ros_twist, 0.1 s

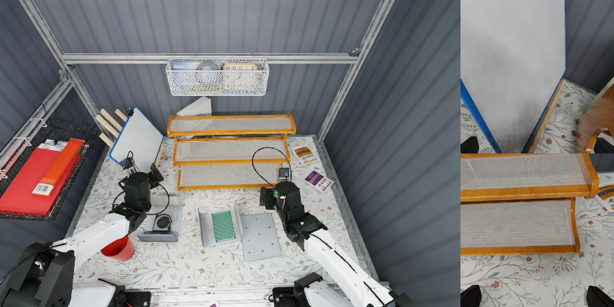R 324 -231 181, 84 2 -54, 0 -100 -4, 87. L 407 269 191, 92 29 -28, 35 -91 21, 92. Camera -79 -46 880, 63 -3 -77, -3 -100 1

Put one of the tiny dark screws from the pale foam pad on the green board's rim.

right_twist: {linear: {x: -0.114, y: 0.278, z: 0.043}, angular: {x: -0.03, y: 1.23, z: 0.46}}
right_gripper: {position: 0.072}
left_twist: {linear: {x: 0.000, y: 0.000, z: 0.000}, angular: {x: 0.00, y: 0.00, z: 0.00}}
left_gripper: {position: 0.092}
